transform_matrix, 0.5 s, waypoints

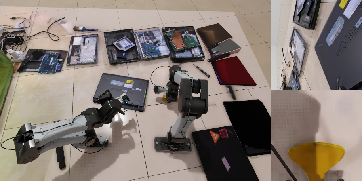R 290 -234 19, -1 -1 -100, 99 -15 -1, 49. L 226 133 145, 91 9 -41, -36 -32 -88, 52. Camera -163 -34 882, 50 2 -87, 5 -100 0
right matrix: 0.148 0.989 -0.012 0.290 0.989 -0.148 -0.009 -0.234 -0.010 -0.010 -1.000 0.019; gripper: 0.049
left matrix: 0.204 -0.362 0.910 0.226 -0.944 -0.319 0.085 0.133 0.259 -0.876 -0.407 0.145; gripper: 0.052

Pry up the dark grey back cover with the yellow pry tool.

right matrix: 0.149 0.989 -0.020 0.289 0.989 -0.149 -0.008 -0.234 -0.011 -0.019 -1.000 0.011; gripper: 0.048
left matrix: 0.202 -0.362 0.910 0.226 -0.944 -0.319 0.083 0.133 0.260 -0.876 -0.407 0.145
